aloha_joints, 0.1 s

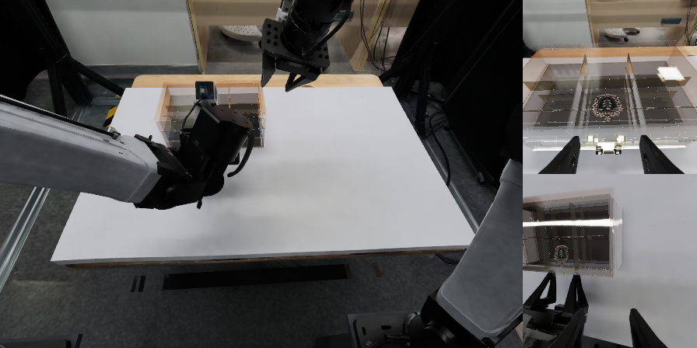R joints 24 111 107 -67 -8 26, 396 -112 191, 24 25 -94, 1 -97 -26, 44. L joints -53 115 59 19 -48 -28, 385 12 82, 91 2 -41, 1 -100 -3, 57. Camera 8 -51 460, 57 -6 -82, -6 -100 3
[-0.918, 2.009, 1.036, 0.328, -0.830, -0.485, 0.60, 0.415, 1.937, 1.875, -1.178, -0.132, 0.459, 0.47]

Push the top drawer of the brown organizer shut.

[-0.904, 2.012, 1.041, 0.366, -0.817, -0.463, 0.61, 0.415, 1.937, 1.875, -1.178, -0.132, 0.459, 0.47]
